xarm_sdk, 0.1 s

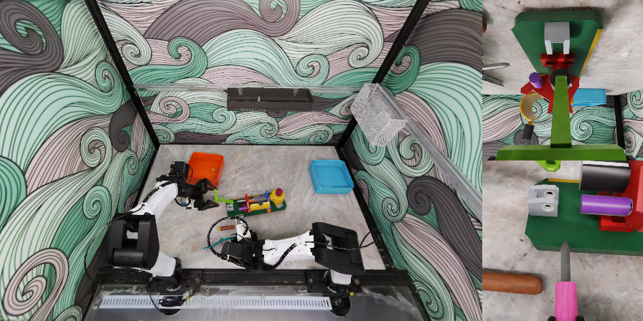R 181 52 55, 79 18 -58, 25 -97 4, 13. L 290 162 143, 15 -77 -62, 98 19 1, 77. Camera -135 54 887, 65 0 -76, 1 -100 1
right.set_servo_cartesian([180.6, 51.7, 54.7, 176.4, -54.4, 17.5])
right.set_gripper_position(118)
left.set_servo_cartesian([289.7, 161.5, 143.1, 178.9, 51.9, 99.8])
left.set_gripper_position(691)

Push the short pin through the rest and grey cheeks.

right.set_servo_cartesian([188.6, 70.1, 40.9, 179.8, -58.5, 11.7])
right.set_gripper_position(0)
left.set_servo_cartesian([286.9, 163.4, 133.6, 180.2, 50.8, 101.8])
left.set_gripper_position(323)
